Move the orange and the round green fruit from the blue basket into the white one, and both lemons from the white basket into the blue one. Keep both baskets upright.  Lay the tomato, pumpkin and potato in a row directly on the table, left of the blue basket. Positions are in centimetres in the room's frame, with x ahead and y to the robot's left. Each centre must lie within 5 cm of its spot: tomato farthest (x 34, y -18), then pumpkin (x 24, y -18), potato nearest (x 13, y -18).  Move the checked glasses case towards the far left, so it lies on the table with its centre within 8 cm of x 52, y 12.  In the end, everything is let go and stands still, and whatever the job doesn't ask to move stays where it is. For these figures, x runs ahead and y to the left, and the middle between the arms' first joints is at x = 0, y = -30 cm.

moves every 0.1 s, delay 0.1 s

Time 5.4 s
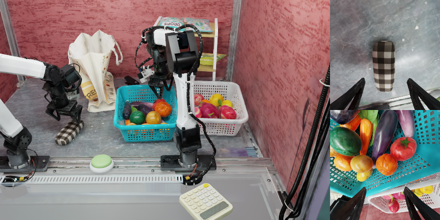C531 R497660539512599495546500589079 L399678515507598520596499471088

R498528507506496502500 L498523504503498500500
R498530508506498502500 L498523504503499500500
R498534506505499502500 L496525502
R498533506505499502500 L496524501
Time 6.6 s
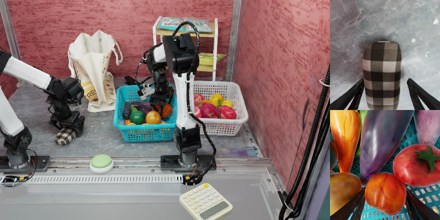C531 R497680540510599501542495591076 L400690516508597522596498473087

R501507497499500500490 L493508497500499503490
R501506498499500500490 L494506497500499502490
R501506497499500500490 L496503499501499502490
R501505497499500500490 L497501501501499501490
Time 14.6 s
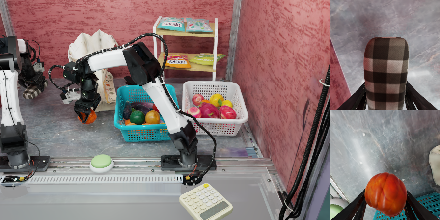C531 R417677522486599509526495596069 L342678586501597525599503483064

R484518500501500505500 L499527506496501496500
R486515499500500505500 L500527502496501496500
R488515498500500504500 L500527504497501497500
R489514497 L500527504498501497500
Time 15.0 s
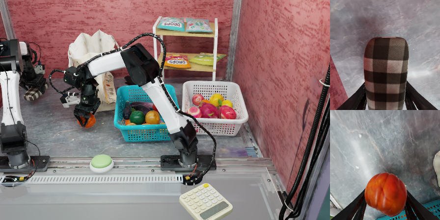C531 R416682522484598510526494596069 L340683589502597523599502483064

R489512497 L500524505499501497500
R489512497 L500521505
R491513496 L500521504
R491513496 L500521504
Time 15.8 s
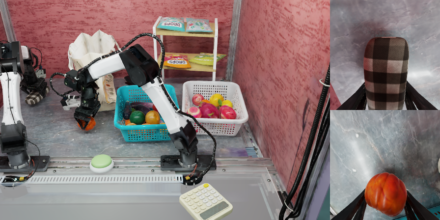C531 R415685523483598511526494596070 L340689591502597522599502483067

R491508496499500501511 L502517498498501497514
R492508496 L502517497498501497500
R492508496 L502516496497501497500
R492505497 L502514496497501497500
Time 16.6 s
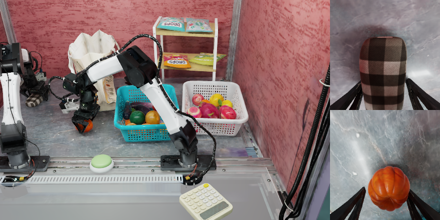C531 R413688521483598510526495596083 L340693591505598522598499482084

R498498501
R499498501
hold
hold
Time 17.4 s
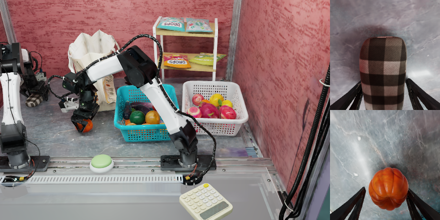C531 R413687522482598510526495596083 L340693591504597522598500482084

hold
R501482500 L500488497
R501464500 L500476495
R503449500500499499500 L499461492
R507442500499497498500 L499446491
R526442503498494495500 L497434494
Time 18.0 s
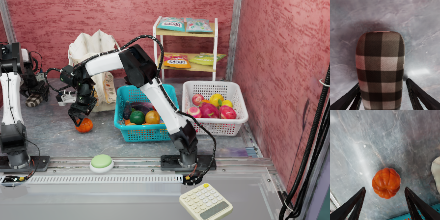C531 R410678523480597511526495596083 L341692588506598518598497482084

R542443507497491493500 L494426499505499502500
R555458511497490491500 L494439500505499502500
R559468514498491493500 L495457499504499502500
R557475513498491494500 L496473497
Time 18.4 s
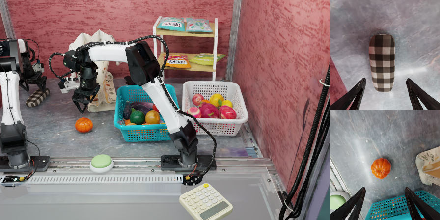C531 R418665527484598508520495598083 L340679587506598519598498482084

R542483505498492496500 L496480499
R540488505498491496500 L495479502503499502500
R542493506498491497500 L495479503504499502500
R548494509498491497500 L495479504504499502500
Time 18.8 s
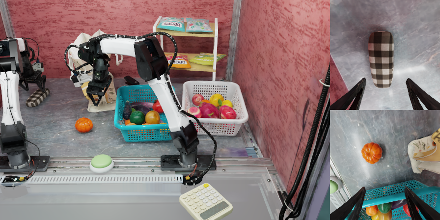C531 R430661532487599506514496599083 L341678586506598517598497482084

R538491507499493498500 L496482504504500502500
R537489509500493499500 L497487503503500502500
R539491508500492498500 L498495501
R544493507499491497500
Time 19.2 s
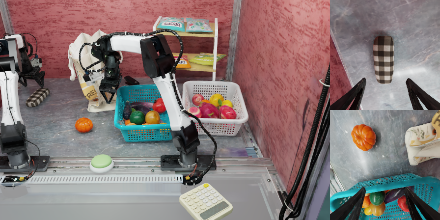C531 R441661537489599504510497599083 L340672587505598521598499482084

R548492511499492497500 L499504500
R549492512499492497500 L499504500
R545492508499491498500 L499504500
R545493507498491497500 L500503500
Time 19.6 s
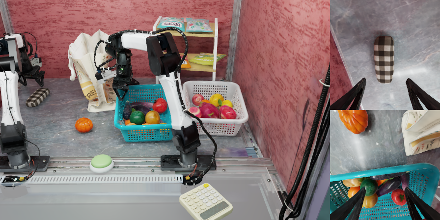C531 R454661543491600504505496600083 L340672587505598522598499482084

R546493506498490497500 L500503500
R543494505498491497500 L500503500
R545494505498491497500 L500503500
R545493504498490497500 L500503500
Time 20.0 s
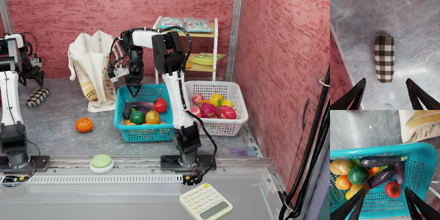C531 R466660549493600503500497600083 L339672587504598522598500482084

R543493503498491497500 L500503500
R544496504498491496500 L501503500
R543498503498491496500 L501503500
R540500503498491496500 L500503500
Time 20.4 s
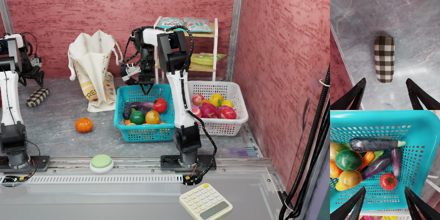C531 R478660554494600503495497600083 L339672587504598522598500482084

R532500500497492496500 L500503500
R524506497497492496500 L500503500
R518512495496493496500 L501503500
R516515494496494496500 L500503500
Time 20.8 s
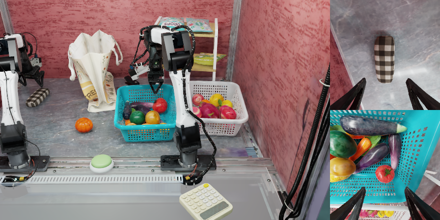C531 R486661557495600503489496599083 L339672587504598522598500482084

R515517494496495496500 L501503500
R515517496497496496500 L501503500
R513515496497497496500 L501503500
R513515496497497496500 L501503499
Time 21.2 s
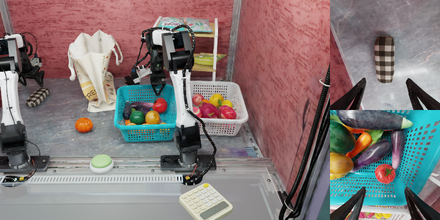C531 R488664557496600503485497599083 L339672587504597522598500482084

R513515496496497496500 L500502500
R514515495496497496500 L500502499
R512513495496498496500 L500502499
R511510493496499496500 L501502499
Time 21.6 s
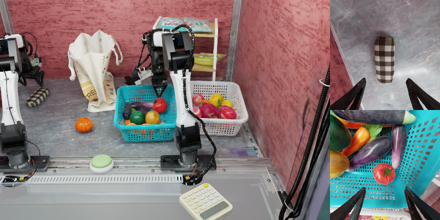C531 R490666558497600503483497598083 L339672587504597522598500482084

R509508493496499497500 L501502499
R509507492496499497500 L500502499
R509507492496499497500 L500502499
R509507491496499497500 L500502499
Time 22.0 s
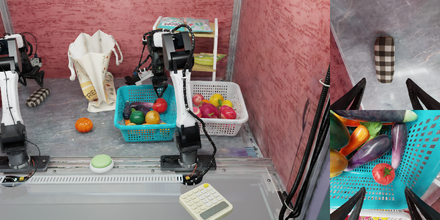C531 R490667558498600503482497598083 L339672587504597522598500482084

R508506492496500497500 L500502499
R505503494497500498500
R503501496
R502500496
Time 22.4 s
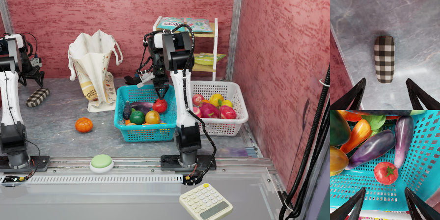C531 R492668557500600501482499598083 L339672587504598522598500482084

R501500497
hold
hold
hold
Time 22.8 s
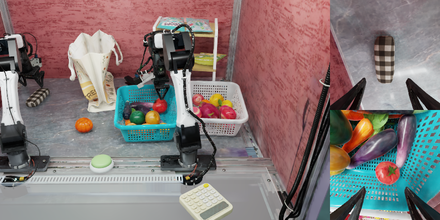C531 R492668556500600499482501598083 L339672587504598522598500482084

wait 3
R500505503506505501507
R501510505512509501507
R501521507512509501500
R498520516514507502500
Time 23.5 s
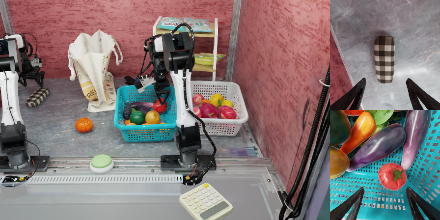C531 R494675553502600498485503599090 L339673587504598521598500482084

R496520520513505503500
R496525515509503502500
R496522512507502502500
R495519514507501502500
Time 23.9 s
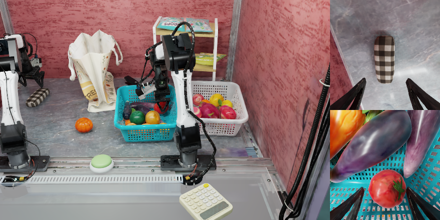C531 R494683554501600504489496599090 L339673587504598521598500482084

R495514513507501501500
R495510512506501501500
R496504511505501501500
R497501510505502501500
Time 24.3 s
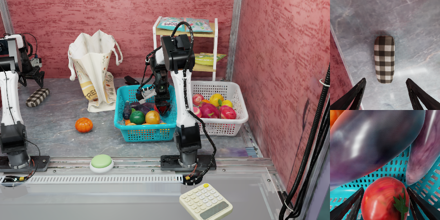C531 R494688556501600506489494599090 L339673587504598521598500482084

R497500508504501501495
R497499507503501501495
R497499507503501501490
R497498506503501501490
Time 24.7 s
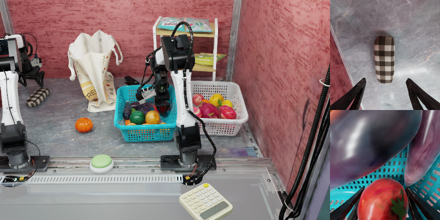C531 R494688556501600507489493599084 L339673587504598521598500482084

R497499506503501501490
R498499505502501501490
R499499504502501501490
R499499504502500500490
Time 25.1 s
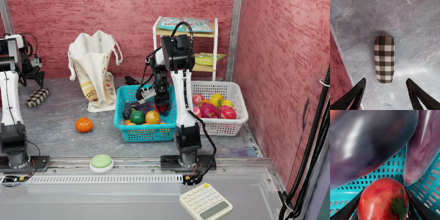C531 R494688557501600508490492599074 L339673587504598521598500482084

R498499503502500500490
R499499503501500500495
R499499502501500500495
R499490502501500500495
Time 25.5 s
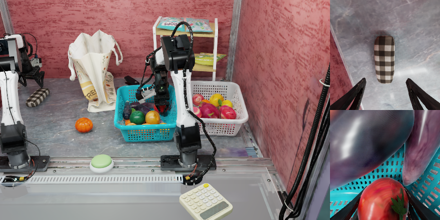C531 R494688557500600509491491599073 L339673587504598521598500482084

R500482500500500500505
R500466498
R500452497
R501441495
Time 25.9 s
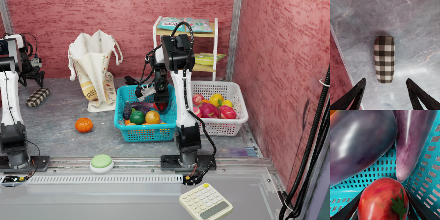C531 R493685560500599511491489599073 L339673587504598521598500482084

R502435491
R504450488
R505469484496499499500
R506486483495499498500
